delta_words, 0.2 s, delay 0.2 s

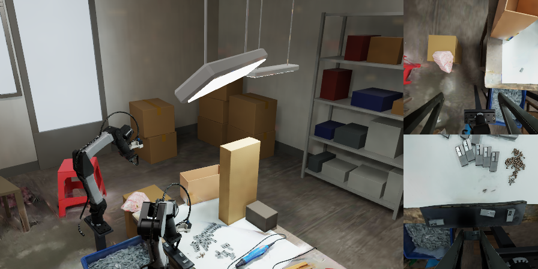R -137 1033 1204, 12 99 8, 60 -1 -80, 27. L -417 793 1673, 34 89 30, 65 1 -76, 93. Camera 1089, 0 35 94, 100 0 0

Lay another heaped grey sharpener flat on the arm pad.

R right 8 up 5 near 5 tipaway 13 cw 4 tipright 18 close 4 L right 0 open 1
